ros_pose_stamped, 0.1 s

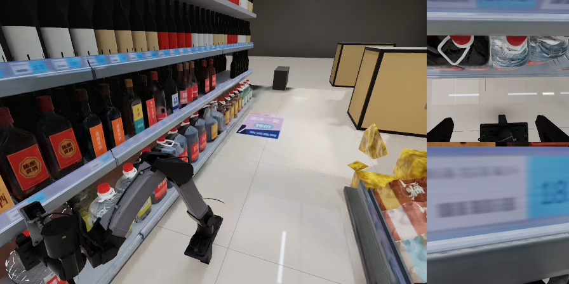R 326 50 279, 98 -17 1, -17 -98 -3, 38. L 197 349 326, 50 -1 -87, -1 -100 0, 92. Camera -249 267 718, 32 -85 -43, -94 -35 0
right_pose: {position: {x: 0.3260, y: 0.0502, z: 0.2788}, orientation: {x: 0.700, y: -0.072, z: 0.708, w: 0.051}}
right_gripper: {position: 0.0382}
left_pose: {position: {x: 0.1971, y: 0.3495, z: 0.3257}, orientation: {x: 0.966, y: -0.006, z: 0.260, w: 0.004}}
left_gripper: {position: 0.0920}

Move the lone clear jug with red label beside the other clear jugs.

right_pose: {position: {x: 0.3294, y: 0.0621, z: 0.2470}, orientation: {x: 0.708, y: -0.042, z: 0.702, w: 0.068}}
right_gripper: {position: 0.0000}
